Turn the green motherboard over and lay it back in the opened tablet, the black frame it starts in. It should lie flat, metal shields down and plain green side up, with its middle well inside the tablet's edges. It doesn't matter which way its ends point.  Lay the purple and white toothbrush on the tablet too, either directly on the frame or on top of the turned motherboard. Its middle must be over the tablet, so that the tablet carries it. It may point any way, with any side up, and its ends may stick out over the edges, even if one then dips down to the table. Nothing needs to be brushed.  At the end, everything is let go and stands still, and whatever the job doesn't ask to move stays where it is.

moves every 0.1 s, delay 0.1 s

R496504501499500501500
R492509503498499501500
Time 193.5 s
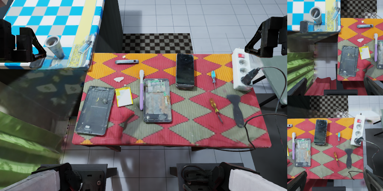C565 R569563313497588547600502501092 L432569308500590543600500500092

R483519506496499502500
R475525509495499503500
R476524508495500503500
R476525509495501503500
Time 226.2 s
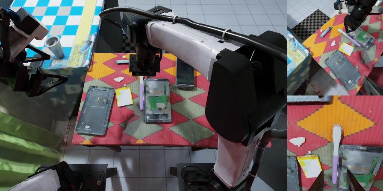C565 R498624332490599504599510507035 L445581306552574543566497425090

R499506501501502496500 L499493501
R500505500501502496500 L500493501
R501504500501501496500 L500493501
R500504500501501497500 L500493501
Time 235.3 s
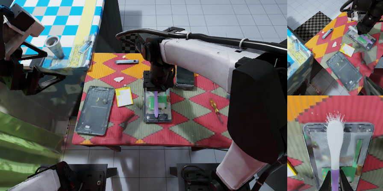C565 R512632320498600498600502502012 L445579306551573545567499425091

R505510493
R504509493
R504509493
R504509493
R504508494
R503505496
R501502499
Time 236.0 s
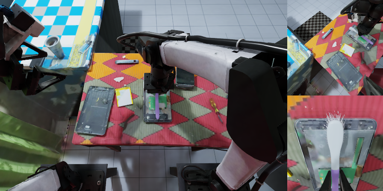C565 R513634318500600496600501503012 L445579306551573545567499425091

hold
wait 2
R500500500500500500514
R500500500500500500510
R500500500500500500507
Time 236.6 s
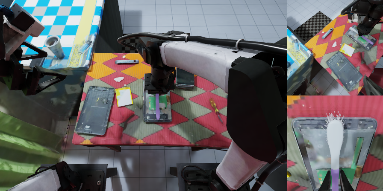C565 R513634318500600495600500503018 L445579306551573545567499425091

hold
hold
hold
hold
R500500500500500500512
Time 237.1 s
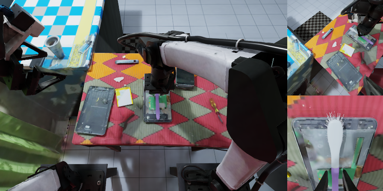C565 R513634318500600495600500503022 L445579306551573545567499425091

R500500500500500500512
R500500500500500500506
hold
hold
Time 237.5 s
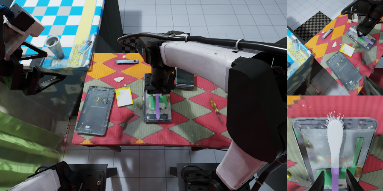C565 R513634318500600496600500503033 L445579306551573545567499425091

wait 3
R500497500501500501500
R499494501
R499487501504500502500
R498480503506500503500
R498471504508500505500
R496462506511500506500
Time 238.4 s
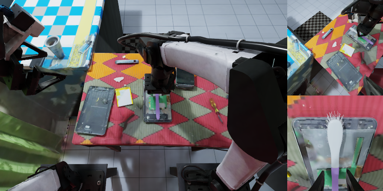C565 R513634318499600496600501503033 L445579306551573545567499425091

R500456502512500506526
R504454498512500505526
R513450490512500501533
R520448483512501498521
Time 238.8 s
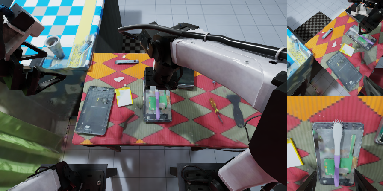C565 R513622319493600507600507503064 L445579306551573545567499425091

R525449480512501496510
R527452481512501495500
R522464485510501495500
R517474489508501495500
